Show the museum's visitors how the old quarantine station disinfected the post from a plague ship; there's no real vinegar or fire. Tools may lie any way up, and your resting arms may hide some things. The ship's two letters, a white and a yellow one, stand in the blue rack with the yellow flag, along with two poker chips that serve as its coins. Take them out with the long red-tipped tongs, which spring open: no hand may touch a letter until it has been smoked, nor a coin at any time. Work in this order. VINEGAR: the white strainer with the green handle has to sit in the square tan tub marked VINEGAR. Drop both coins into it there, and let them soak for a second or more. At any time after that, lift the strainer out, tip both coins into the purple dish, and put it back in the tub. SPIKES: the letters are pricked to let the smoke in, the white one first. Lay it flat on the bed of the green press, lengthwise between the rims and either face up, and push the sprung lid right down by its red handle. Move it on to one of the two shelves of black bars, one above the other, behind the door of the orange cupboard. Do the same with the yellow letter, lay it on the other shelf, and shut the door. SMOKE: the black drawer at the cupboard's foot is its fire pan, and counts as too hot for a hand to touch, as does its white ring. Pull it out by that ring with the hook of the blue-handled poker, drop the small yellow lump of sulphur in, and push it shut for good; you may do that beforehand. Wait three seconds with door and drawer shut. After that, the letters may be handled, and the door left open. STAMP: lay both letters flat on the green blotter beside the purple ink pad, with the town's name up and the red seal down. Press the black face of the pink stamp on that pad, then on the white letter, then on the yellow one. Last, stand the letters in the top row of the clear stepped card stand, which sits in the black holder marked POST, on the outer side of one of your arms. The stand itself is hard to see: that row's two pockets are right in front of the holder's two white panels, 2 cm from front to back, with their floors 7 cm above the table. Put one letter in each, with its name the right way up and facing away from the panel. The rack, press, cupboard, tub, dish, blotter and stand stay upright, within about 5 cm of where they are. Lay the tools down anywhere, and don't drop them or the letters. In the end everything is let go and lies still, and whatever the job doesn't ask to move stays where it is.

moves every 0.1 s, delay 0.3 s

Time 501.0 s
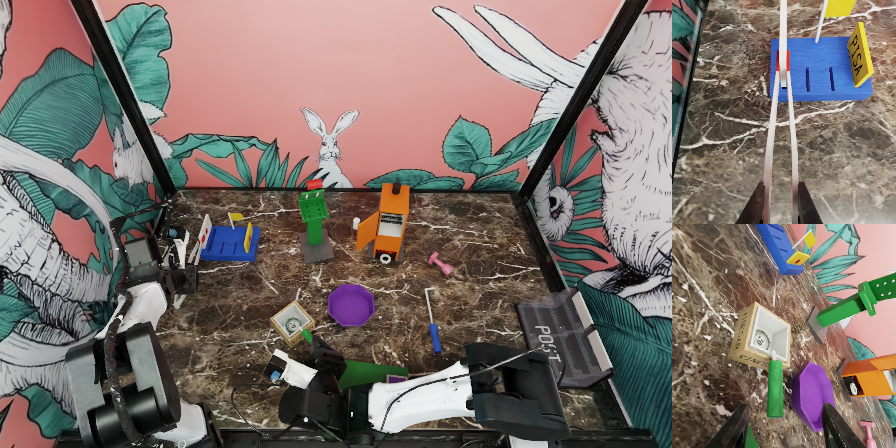C550 R485698330470543585549430552053 L412697374500575566600502497022

hold
hold
hold
hold
R500504507
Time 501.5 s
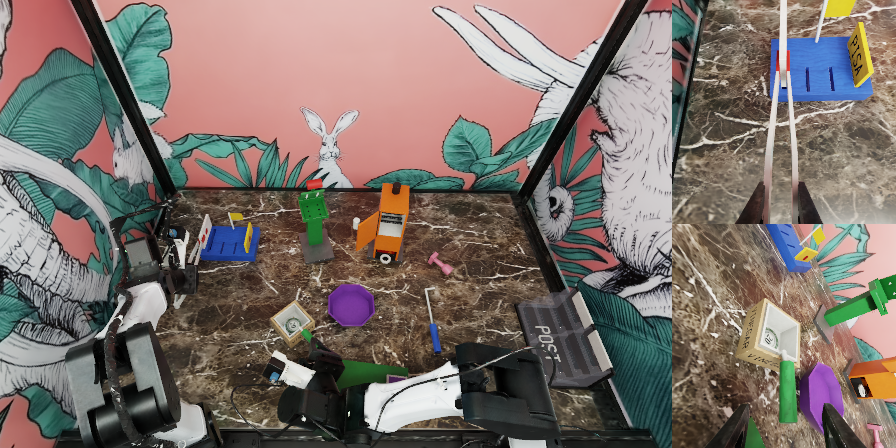C550 R484701330470544585548430553053 L412697374500575566600502497022

R500508513
R501511517
R501514515
R499511511
R498508508
R499507507
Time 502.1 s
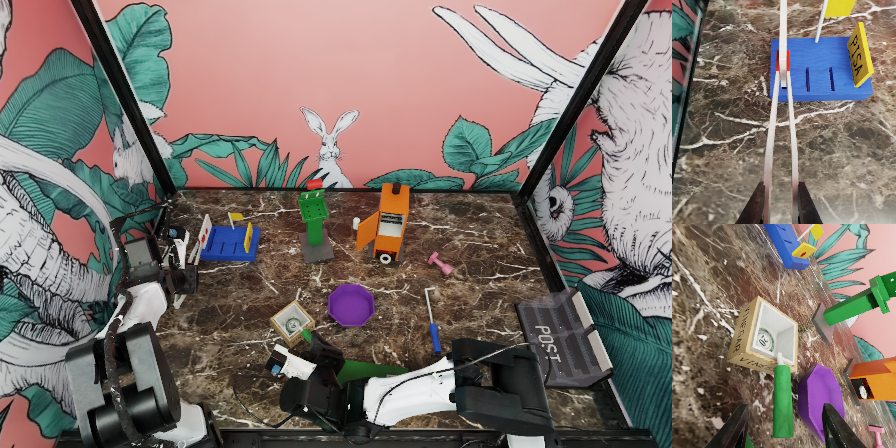C550 R485703334471544585549430553053 L412697374500575566600502497022

R500507506501500500500
R500507506
R501508506
R501506506
R501504504
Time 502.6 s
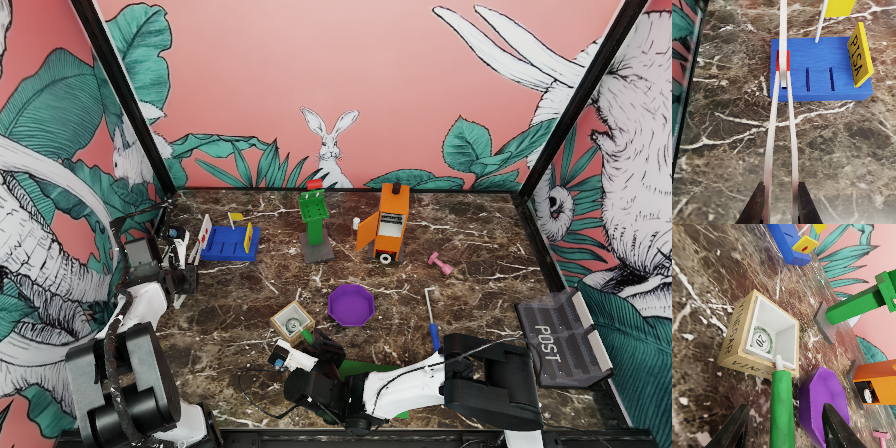C550 R485706338471544585548430553053 L412697374500575566600502497022

R499502501
R499502499
R499502499
R500502499
R500503499
